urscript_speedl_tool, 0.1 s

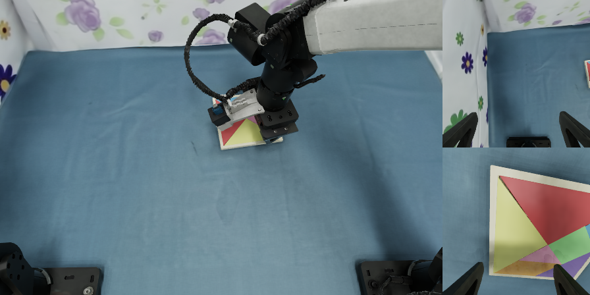R 97 467 309, -2 100 6, -31 -7 95, 78. L -327 181 275, 0 89 46, 100 0 0, 94. Camera 497, 2 88 47, 100 -3 0

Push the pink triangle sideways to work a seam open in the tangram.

speedl(in_tool([0.000, 0.000, 0.000, -0.03, 0.04, 0.01]), a=5) # right
rq_move(43) # right
speedl(in_tool([0.000, 0.000, 0.000, 0.00, 0.00, 0.00]), a=5) # left
rq_move(0) # left
